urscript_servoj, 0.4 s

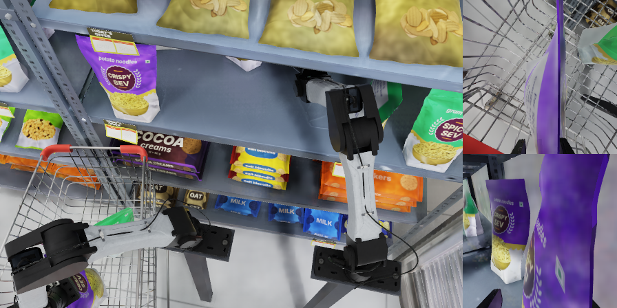R joints 24 138 93 51 -33 4, 554 139 187, 54 84 7, 84 -54 -2, 59. L joints 128 143 73 -24 23 84, -167 529 -149, 35 20 -92, 68 -73 10, 28. Camera -294 43 1095, 45 9 -89, 20 -98 0
servoj([0.4184, 2.4166, 1.6182, 0.8832, -0.5760, 0.0694]) # right
rq_move(91) # right
servoj([2.2307, 2.4936, 1.2763, -0.4124, 0.4084, 1.4694]) # left
rq_move(177) # left

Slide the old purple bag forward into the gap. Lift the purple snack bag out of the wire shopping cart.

servoj([0.4052, 2.4231, 1.6844, 0.8460, -0.5863, 0.0707]) # right
rq_move(122) # right
servoj([2.2205, 2.4935, 1.2507, -0.4056, 0.4118, 1.4475]) # left
rq_move(207) # left
